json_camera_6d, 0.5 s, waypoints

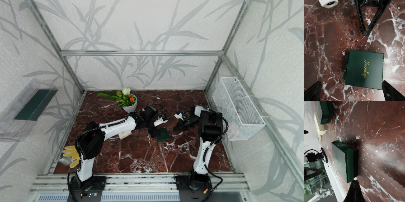R 160 207 937, -78 50 36, 59 43 68, 0. L 40 182 898, 53 35 77, 31 76 -56, 95. Camera 905, 0 -63 -77
{"right": {"position": [0.160, 0.207, 0.937], "rotation": [-0.188, -0.750, 0.634, 0.592, 0.428, 0.683], "gripper": 0.000}, "left": {"position": [0.040, 0.182, 0.898], "rotation": [0.786, -0.542, -0.298, 0.313, 0.763, -0.565], "gripper": 0.095}}

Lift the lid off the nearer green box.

{"right": {"position": [0.160, 0.207, 0.937], "rotation": [-0.188, -0.748, 0.636, 0.591, 0.431, 0.682], "gripper": 0.000}, "left": {"position": [0.061, 0.190, 0.896], "rotation": [0.825, -0.461, -0.328, 0.180, 0.763, -0.620], "gripper": 0.095}}
